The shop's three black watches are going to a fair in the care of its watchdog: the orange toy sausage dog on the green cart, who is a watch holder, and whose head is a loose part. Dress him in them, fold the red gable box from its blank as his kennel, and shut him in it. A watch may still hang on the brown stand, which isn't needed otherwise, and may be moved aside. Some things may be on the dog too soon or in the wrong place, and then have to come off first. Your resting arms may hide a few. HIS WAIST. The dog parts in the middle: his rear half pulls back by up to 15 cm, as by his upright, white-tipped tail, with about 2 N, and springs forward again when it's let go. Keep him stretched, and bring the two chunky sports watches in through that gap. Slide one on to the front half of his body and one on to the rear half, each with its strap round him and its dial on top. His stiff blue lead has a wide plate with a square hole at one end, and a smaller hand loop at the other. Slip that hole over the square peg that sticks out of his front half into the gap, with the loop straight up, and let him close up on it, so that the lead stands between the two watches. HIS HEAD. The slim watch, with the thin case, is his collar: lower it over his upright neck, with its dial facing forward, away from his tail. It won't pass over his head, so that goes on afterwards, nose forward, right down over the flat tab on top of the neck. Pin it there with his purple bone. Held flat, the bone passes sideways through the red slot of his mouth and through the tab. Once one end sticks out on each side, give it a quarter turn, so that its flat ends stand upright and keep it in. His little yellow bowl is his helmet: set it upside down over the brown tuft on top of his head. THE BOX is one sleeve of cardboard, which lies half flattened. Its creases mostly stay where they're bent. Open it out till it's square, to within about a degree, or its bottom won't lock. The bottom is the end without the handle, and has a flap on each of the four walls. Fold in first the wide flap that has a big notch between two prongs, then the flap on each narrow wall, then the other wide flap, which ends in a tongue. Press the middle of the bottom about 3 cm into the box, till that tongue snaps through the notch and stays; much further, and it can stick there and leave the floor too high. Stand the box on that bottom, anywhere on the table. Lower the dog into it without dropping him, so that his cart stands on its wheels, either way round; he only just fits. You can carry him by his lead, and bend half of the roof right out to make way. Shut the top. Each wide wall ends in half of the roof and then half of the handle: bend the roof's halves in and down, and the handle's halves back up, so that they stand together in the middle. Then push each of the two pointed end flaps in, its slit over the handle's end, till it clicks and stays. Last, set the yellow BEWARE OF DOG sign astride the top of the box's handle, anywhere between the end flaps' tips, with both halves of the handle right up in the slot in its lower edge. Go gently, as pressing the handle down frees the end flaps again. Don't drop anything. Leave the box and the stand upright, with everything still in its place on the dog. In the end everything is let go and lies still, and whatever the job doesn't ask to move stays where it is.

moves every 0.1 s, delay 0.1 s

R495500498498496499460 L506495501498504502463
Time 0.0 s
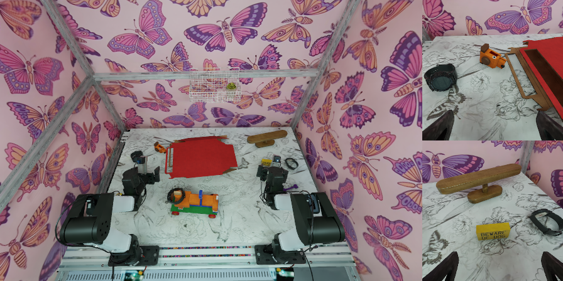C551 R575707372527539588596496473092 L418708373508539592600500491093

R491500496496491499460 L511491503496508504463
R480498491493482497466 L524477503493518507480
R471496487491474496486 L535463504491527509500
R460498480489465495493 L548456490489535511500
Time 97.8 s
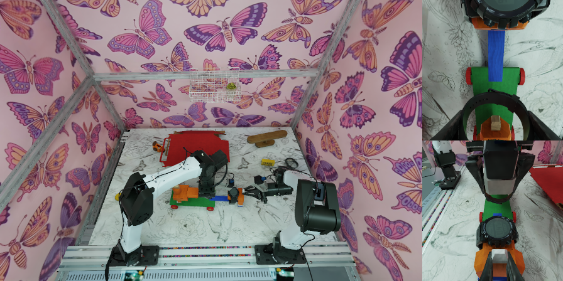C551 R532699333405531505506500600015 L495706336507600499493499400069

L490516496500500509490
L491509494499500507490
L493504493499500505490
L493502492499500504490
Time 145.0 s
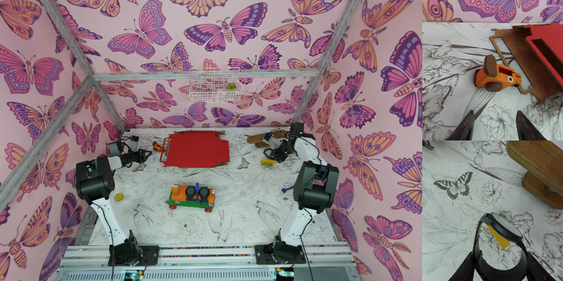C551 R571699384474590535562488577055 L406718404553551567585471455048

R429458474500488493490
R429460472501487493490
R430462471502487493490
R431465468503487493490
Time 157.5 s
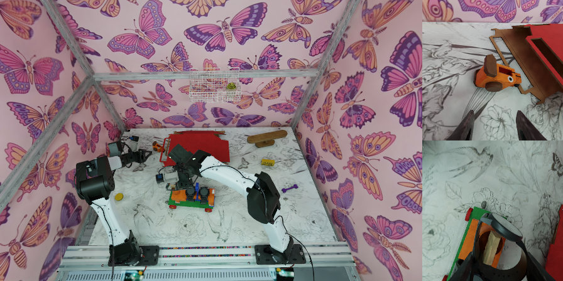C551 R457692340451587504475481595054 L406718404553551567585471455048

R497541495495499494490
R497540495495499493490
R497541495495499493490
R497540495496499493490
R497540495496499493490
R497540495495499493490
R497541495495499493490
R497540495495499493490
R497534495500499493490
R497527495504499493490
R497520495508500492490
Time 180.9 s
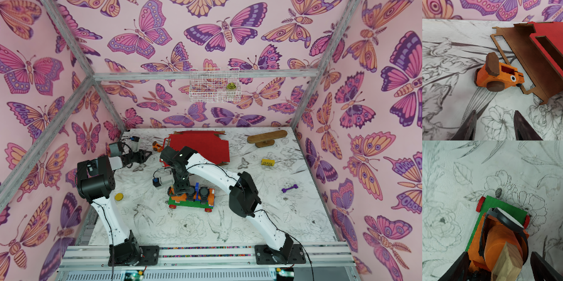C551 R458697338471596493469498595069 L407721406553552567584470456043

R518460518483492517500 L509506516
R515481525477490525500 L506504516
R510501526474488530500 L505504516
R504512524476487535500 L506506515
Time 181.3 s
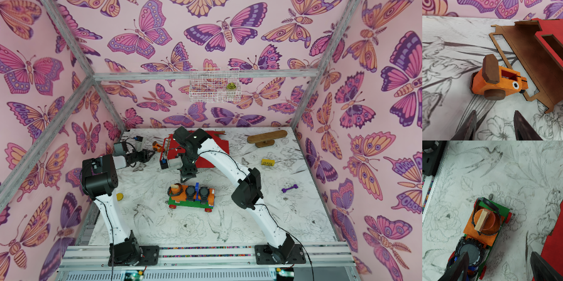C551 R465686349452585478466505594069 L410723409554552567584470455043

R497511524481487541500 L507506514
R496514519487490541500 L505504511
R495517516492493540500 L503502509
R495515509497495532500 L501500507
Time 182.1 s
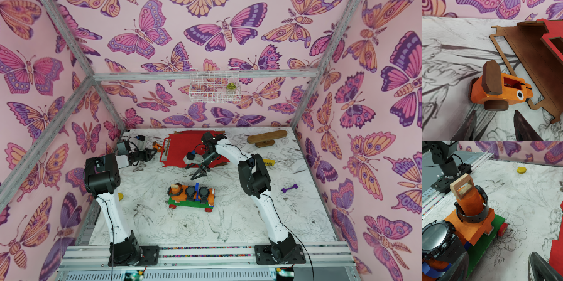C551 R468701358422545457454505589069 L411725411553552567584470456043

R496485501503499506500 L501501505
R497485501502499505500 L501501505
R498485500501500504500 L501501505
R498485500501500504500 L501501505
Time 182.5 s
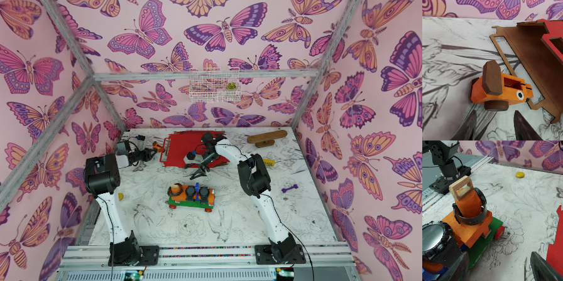C551 R468701358421543457453502588069 L411725411553552567584470456043

R498485500501500503500 L501501505
R498485500501500503500 L501501505
R498485499 L501501504
R498485500 L500500502
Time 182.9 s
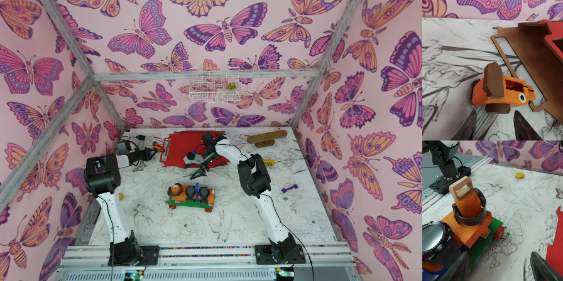C551 R468701358421543457453502588069 L411725412553552567585471456043

R498486500
R498486500
R498485500
R498485500
R498485500
R498485500
R498486500
R498486500
R499487500
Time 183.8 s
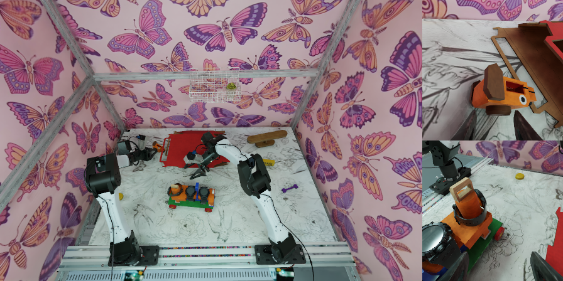C551 R467701358420542457453502588069 L411725412553551568585471456043

R499488500
R499488501
R499489500
R499490500
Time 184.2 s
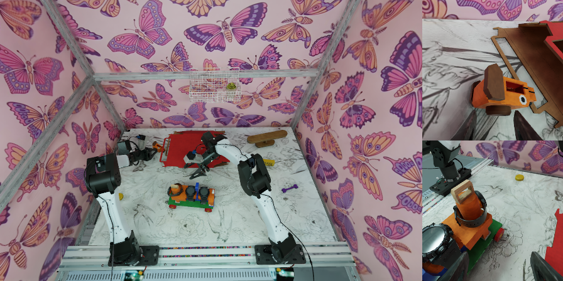C551 R467700358420542457453501588069 L411725412553551568585471456043

R499490500
R499490501 L502500501
R499490501 L503501501
R499491501 L504501501
R499492501 L505501502
R499493500 L504500501
R499493501 L503500501
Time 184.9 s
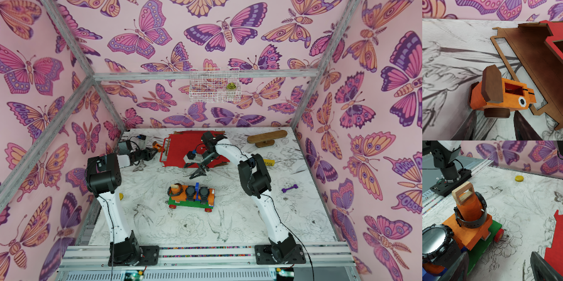C551 R467699358420542457453501588069 L412725413553551568585471456043

R499494501
R499497501
R499498501
R500498501
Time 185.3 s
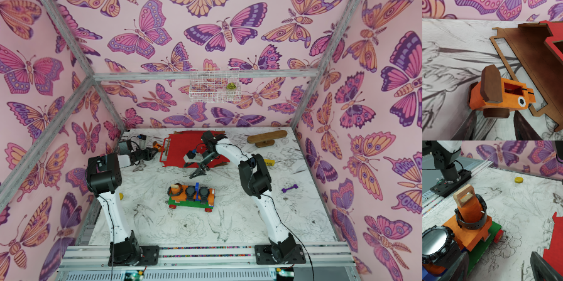C551 R467698358420541457453500588069 L413725413553551568585471456043

R500498501
R500498501
R499498500
R499498500
R499498500
R500498501
R500498501
R500498501
R499498501
R499498501
R499498500
R500498501
R500498501
R500498501
R499498500
R499498500
R499498501
R500498501
R500498501
R500498501
R499498500
R499498500 L500500499500500500494
R499498500 L500500500500500500494
R500498501 L500500500500500500488
R500498501 L500500500500500500488
L500500500500500500488
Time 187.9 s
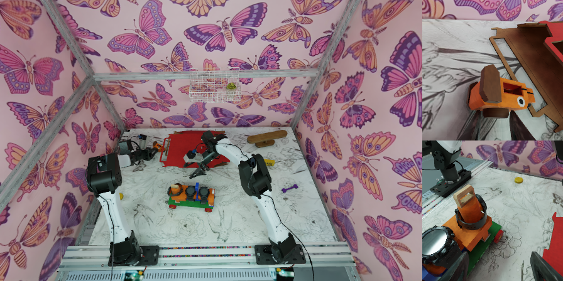C551 R467698358420541457453500588069 L413725413553551568585471456028

L500500499500500500488
L500500500500500500488
L500500500500500500494
L500500499500500500494
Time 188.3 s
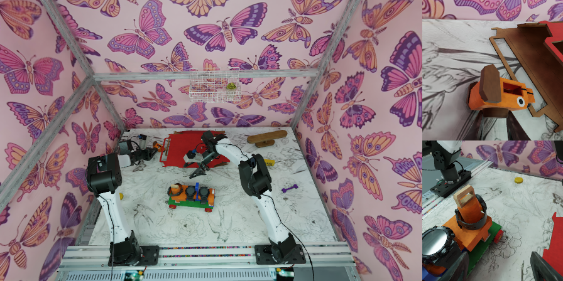C551 R467698358420541457453500588069 L413725413553551568585471456027

L500500499500500500494
L500500499500500500504
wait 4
L498497498
L495494496
L493491494
L493488493
L492485491
L491483490
L493483492
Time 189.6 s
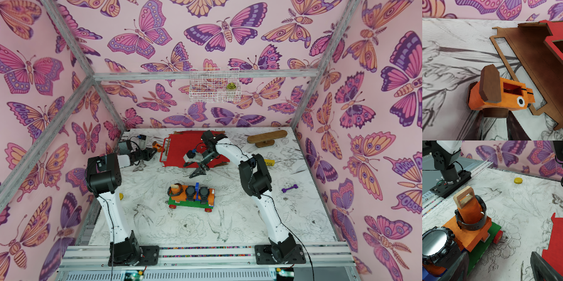C551 R467698358420541457453500588069 L411725412552552567585470457027

L496484494
L499484496
L499484497
L499484497
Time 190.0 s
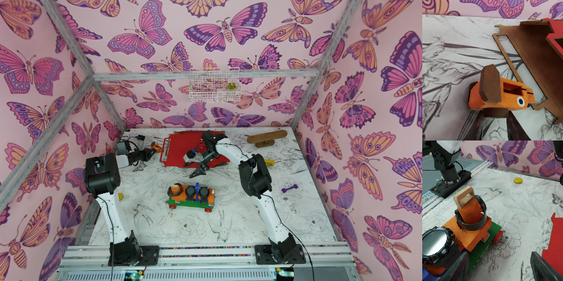C551 R467698358420541457453500588069 L411725411552553567585470457027

L500484497
L499484497
L499484497
L499484497
L499484497
L500484497
L500485498
L500490499
L500495498
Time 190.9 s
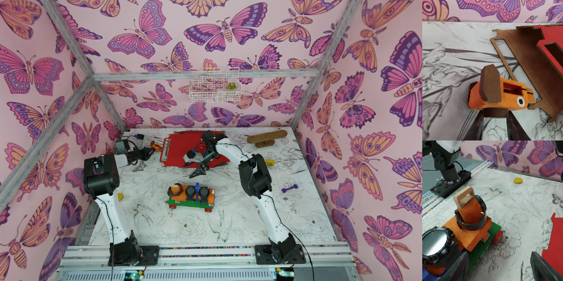C551 R467698358420541457453500588069 L410722411552552568585471456027

L500497498
L499497499
L499497500
L499496500
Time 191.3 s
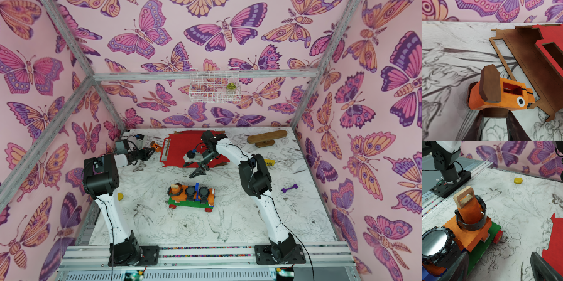C551 R467698358419541457453500588069 L411722410553552567585471456027

L499496500
L500496500
L499496500
L499496500
L499496500
L499496500
L499496500
L495489496
L491483492
L490470489501502504500
L491461487501504507500
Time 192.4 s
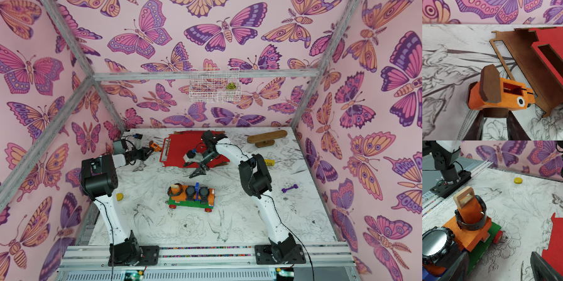C551 R467698358419541457453500588069 L408717409552552568585472456027

L502446485502509516500
L511435484502514524500
L526435478502519532500
L538444470500523538500
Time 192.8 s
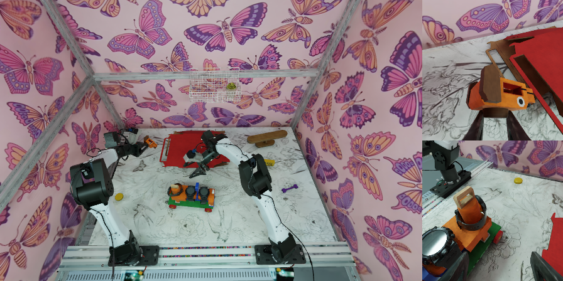C551 R467698358419541457453500588069 L408695405549557567584491446027

L551467458495526539500
L552485452492527540500
L544498448491527540500
L538500447492527541500
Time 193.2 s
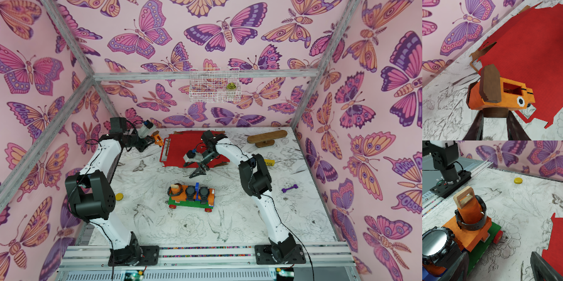C551 R467698358419541457453500588069 L427682393543573554562519424027

L530497446494528540500
L526493446496530540500
L519490445498530539500
L514489445498531538500
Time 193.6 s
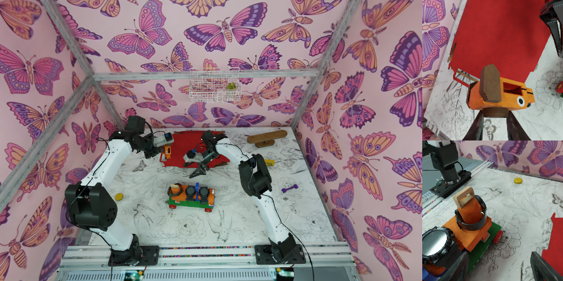C551 R467698358419541457453500588069 L440679376530587540524534409027

L507488445498531538500
L503487447498532538500
L499488449499532538500
L496488451499533538500
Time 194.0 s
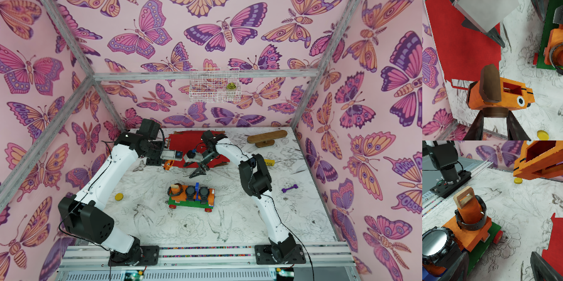C551 R467698358419541457453500588069 L447673359513593534479536409027

L494489456500533538500
L494490460501532538500
L498494467504532538500
L501497473505532537500
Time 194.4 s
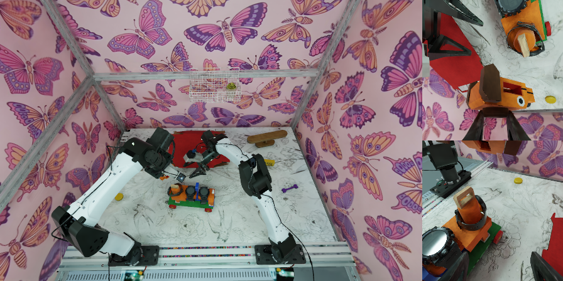C551 R467698358419541457453500588069 L450669345496593536438526426027

L507505480507531536500
L511511486509529535500
L512515492509523530500
L512515498510518524500
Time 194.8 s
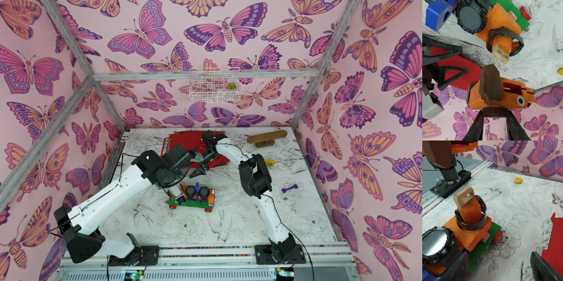C551 R467697358419541457453500588069 L456672336485588545411507455027

L505516505508510516500
L500518508506504512500
L497512509505501508500
L498506508504500506500
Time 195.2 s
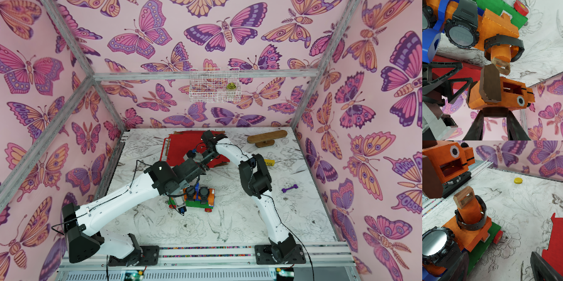C551 R467697358419541457453500588069 L458677336481584551407501463027

L498502506504500505500
L497501505503499506500
L496502504502499506500
L496501503502499506500
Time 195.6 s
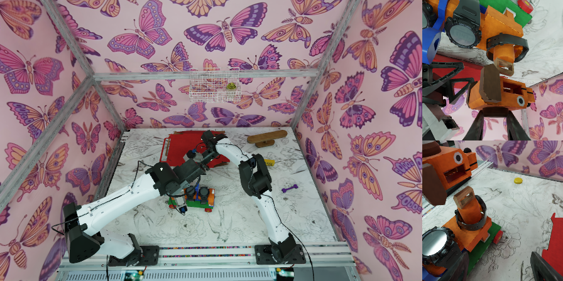C551 R467697358419541457453500588069 L459677337482584552407502464027

L496501503502499506500
L496501503502499506500
L496501503502500506500
L496501503502500506500
L496501503502499506500
L496501502502499506500
L496501502502499506500
L496501503502499506500
L496501503502499506500
L496501503502499506500
L496501503502499506500
L496502503502499506500
L496501503502499506500
L496502503502499506500
L496502502501499506500
L496502502501499506500
L496502502502499506500
L497502503502499506500
L497502503502499506500
L496507504500499505500
L496516506498499504500
L495521507497499503500
L496517506497499503500
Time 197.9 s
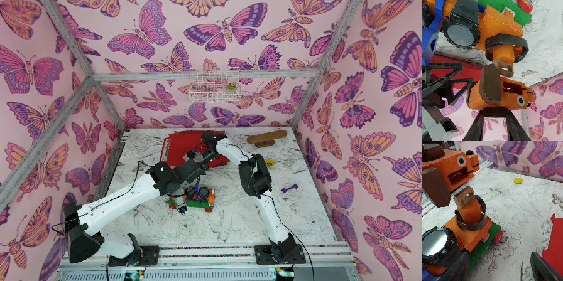C551 R467697358419541457453500588069 L458680338481584551407501463027

L499510504499500503500
L500505502499500503500
L499505501499500504500
L498505501499500505500
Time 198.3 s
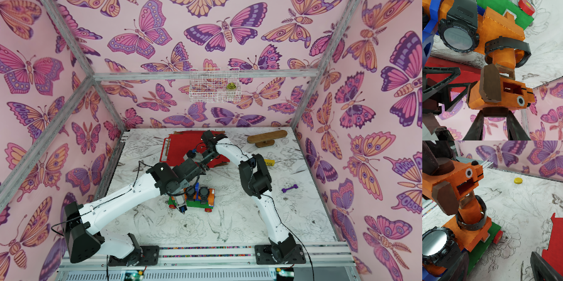C551 R467697358419541457453500588069 L458681338482585550407502463027

L497505501500499505500
L497505501500499505500
L497505501500499505500
L497505501500499505500
L497505501500499505500
L497505501500499505500
L497505501500499505500
L497505501499499505500
L497505501499499505500
L497504501500499504500
L498502501500499504500
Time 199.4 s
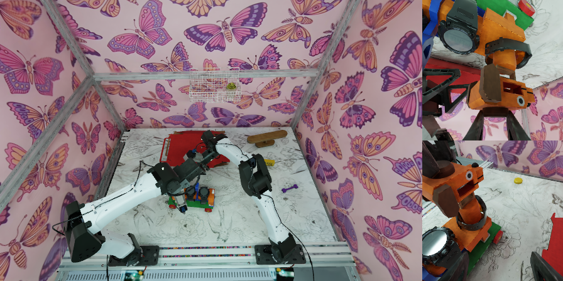C551 R467697358419541457453500588069 L458682339482585550407501463027

L497502501500499503500
L497502501500499503500
L498502501500500503500
L498502501500500503500
L498502501500499503500
L498502501500499503500
L498502501500499503500
L498502501500500503500
L498502501500500503500
L498502501500499503500
L498502501500500503500
L497502500
L497501500
L497501500
L497501500
L497501500
L497501500
L497501500
L498502500
